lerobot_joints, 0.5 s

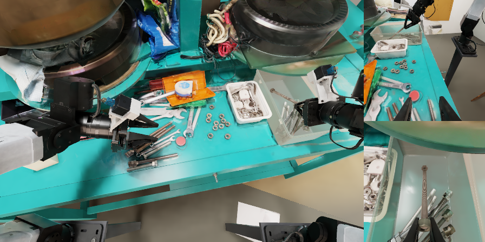R joints -15 79 41 -12 -16 -21, 354 -355 92, 67 11 -74, 19 -98 2, 16. L joints -17 81 36 -1 64 41, 239 77 146, 2 -95 -31, -100 -3 2, 37. Camera 53 2 551, 47 1 -88, 1 -100 0
{"right_j1.pos": -14.6, "right_j2.pos": 79.1, "right_j3.pos": 41.4, "right_j4.pos": -12.3, "right_j5.pos": -16.0, "right_j6.pos": -20.8, "right_grip.pos": 17, "left_j1.pos": -16.9, "left_j2.pos": 80.8, "left_j3.pos": 36.5, "left_j4.pos": -1.4, "left_j5.pos": 64.5, "left_j6.pos": 41.3, "left_grip.pos": 40}

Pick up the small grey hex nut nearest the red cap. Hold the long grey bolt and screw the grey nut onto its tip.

{"right_j1.pos": -14.6, "right_j2.pos": 79.9, "right_j3.pos": 40.7, "right_j4.pos": -17.2, "right_j5.pos": -14.6, "right_j6.pos": -20.9, "right_grip.pos": 0, "left_j1.pos": -16.9, "left_j2.pos": 80.8, "left_j3.pos": 36.5, "left_j4.pos": -1.4, "left_j5.pos": 64.5, "left_j6.pos": 41.3, "left_grip.pos": 40}
